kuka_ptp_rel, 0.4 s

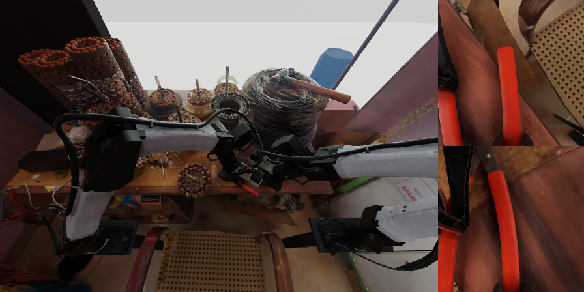R joints 47 90 36 -8 -15 -6, 188 -129 17, 12 52 -84, 86 -48 -18, 13. L joints -59 132 100 -47 31 65, 175 -58 20, -34 -41 -85, -79 61 3, 13. Camera -39 27 554, 59 -1 -81, -1 -100 0

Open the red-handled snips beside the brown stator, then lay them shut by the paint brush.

R: PTP_REL {A1 -0.34, A2 0.29, A3 0.29, A4 -0.17, A5 -0.62, A6 0.30}
R: GRIP(0.0)
L: PTP_REL {A1 0.31, A2 0.69, A3 1.04, A4 -1.19, A5 0.39, A6 -0.13}
L: GRIP(30.6)
